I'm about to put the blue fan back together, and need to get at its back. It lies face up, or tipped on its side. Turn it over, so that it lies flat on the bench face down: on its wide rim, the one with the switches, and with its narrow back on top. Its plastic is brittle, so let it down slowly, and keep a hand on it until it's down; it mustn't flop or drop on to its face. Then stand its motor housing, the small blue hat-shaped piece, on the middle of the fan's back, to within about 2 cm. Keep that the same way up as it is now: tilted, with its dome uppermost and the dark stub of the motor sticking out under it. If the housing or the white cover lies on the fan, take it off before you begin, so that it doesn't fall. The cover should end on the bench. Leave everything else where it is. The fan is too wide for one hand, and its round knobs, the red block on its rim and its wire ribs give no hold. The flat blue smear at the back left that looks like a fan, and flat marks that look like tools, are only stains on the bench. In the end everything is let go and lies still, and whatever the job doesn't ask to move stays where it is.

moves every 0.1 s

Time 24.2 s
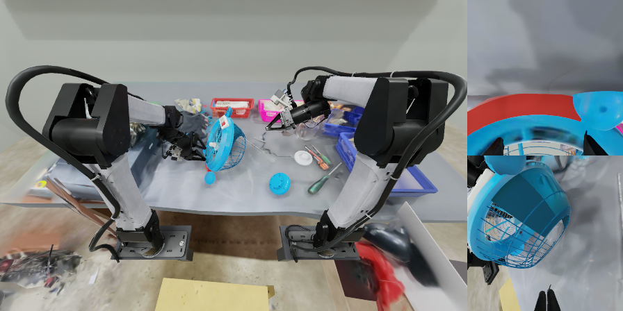C553 R532602361416555502545567558000 L472633352564577504490502600060

R476530495498498501500 L503487499501499499500
R469539486492497502500 L504482500
R467542484491497502500 L505478499
R478532485490498501500 L504478501
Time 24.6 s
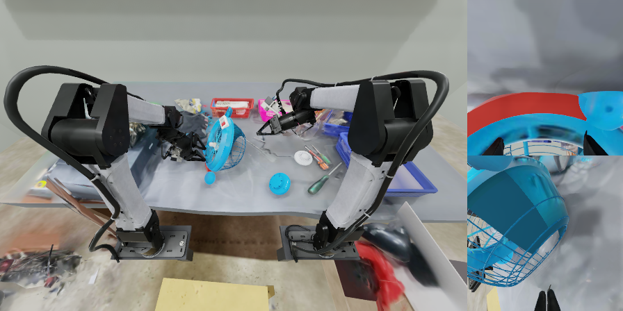C553 R524611361416554501543566562000 L472632351564577503490504599060

R478530483490499502500 L505475503504498499500
R475532486494498502500 L506473503504498499500
R469537482493498502500 L507471503503498499500
R472525479490498503500 L514477502503499498500
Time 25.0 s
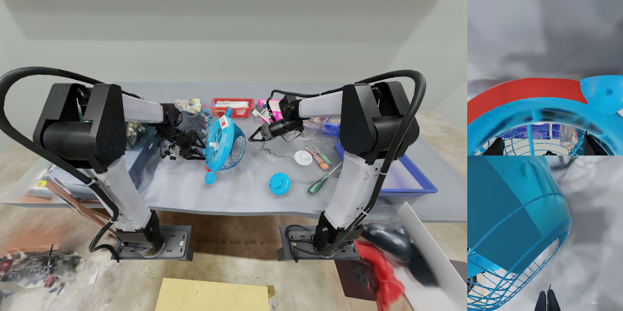C553 R518618361415553500541565564000 L472629351564577504489504599060

R478510478489499503500 L521484504503499498500
R491493479490499505500 L524486498503499495500
R500485476491499507500 L523486491503497493500
R501477475492498508500 L520488484501497491500
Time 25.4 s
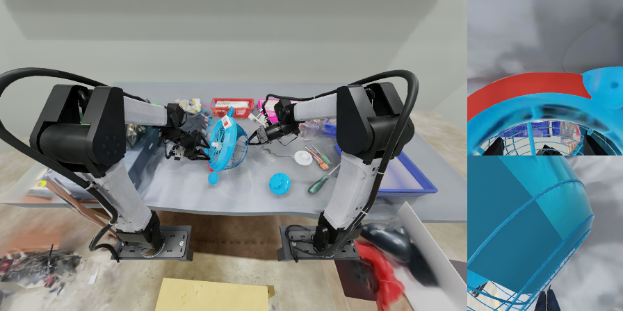C553 R514620356414551494539572557000 L477629350565575508488500599060

R497470475495498509500 L518487483500497490500
R494469481499497509500 L516488487499499491500
R490469480499497509500 L514489488499500492500
R488473480498497509500 L513489490501500493500
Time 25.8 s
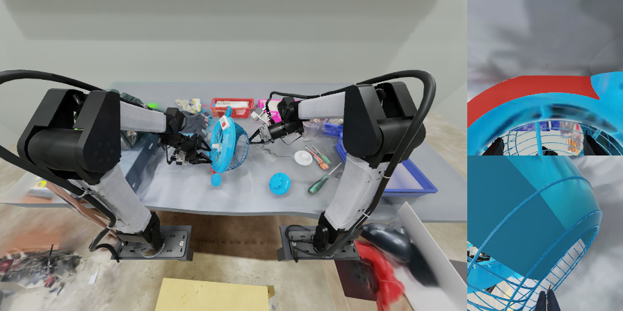C553 R515615354412548494537574556000 L478629347568572509485502599060

R487475480497498508500 L513490490501500493500
R487477478496497507500 L512489491501501493500
R487481479496497506500 L512488493501501494500
R487483480497497506500 L512488494501501494500
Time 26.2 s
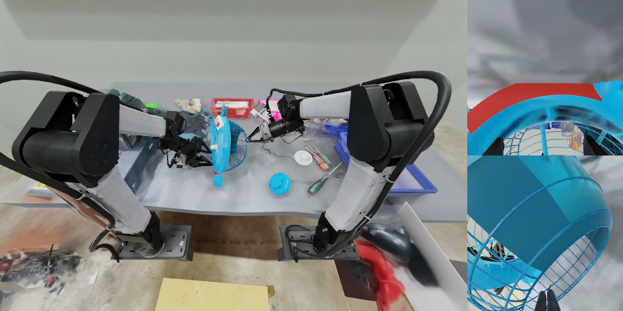C553 R513611352411545493534576555000 L479630344570571510484502599060

R487485480497498506500 L511488495501501494500
R487485481497498505500 L511488494501502494500
R487486481496498505500 L511488494502502494500
R490489483497498504500 L511487496502502494500
